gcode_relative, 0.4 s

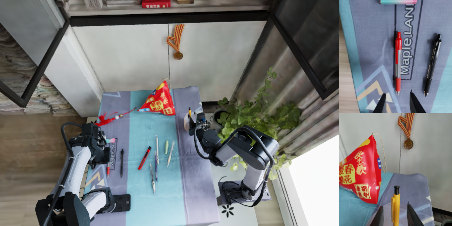R 358 -105 120, 96 27 -5, 27 -96 0, 29. L 181 330 75, 6 0 -100, 2 -100 0, 29. Camera -95 32 933, 51 -3 -86, -8 -100 -1

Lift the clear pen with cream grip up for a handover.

T1 G91 G1 X-43.6 Y-8.4 Z9.0 A-0.2 B0.5 C-0.5 S29.7
T2 G91 G1 X1.4 Y-83.3 Z9.8 A-2.0 B1.3 C-5.1 S25.2
